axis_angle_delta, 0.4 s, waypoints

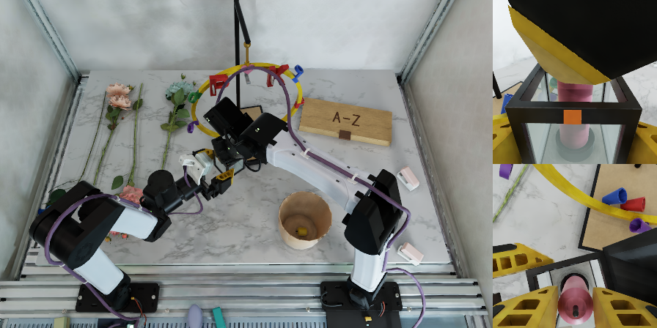R 322 26 198, 47 24 -85, 41 -91 -3, 23. L 306 44 151, 64 -77 -3, -77 -64 0, 61. Camera -158 -9 950, 50 -1 -87, -1 -100 1

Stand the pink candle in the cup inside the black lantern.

right position: -0.2 -0.1 0.2; rotation: -0.77 0.52 -0.37 0.2; gripper: 3.5
left position: 0.0 0.0 0.0; rotation: -0.55 -0.83 0.01 0.1; gripper: 2.1
